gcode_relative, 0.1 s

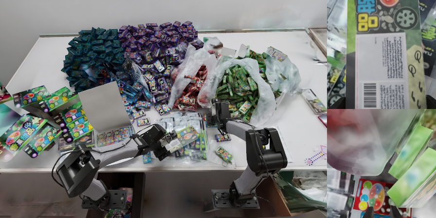R 426 -257 44, 63 6 -77, 9 -100 0, 21. L 241 17 60, 28 -45 -85, -89 -46 -5, 86. Camera -96 4 917, 56 2 -83, 0 -100 -3

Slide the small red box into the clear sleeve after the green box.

T1 G91 G1 X2.7 Y0.1 Z-1.5 A0.0 B0.0 C0.0 S20.4
T2 G91 G1 X0.0 Y0.0 Z0.0 A0.0 B0.0 C0.0 S75.3
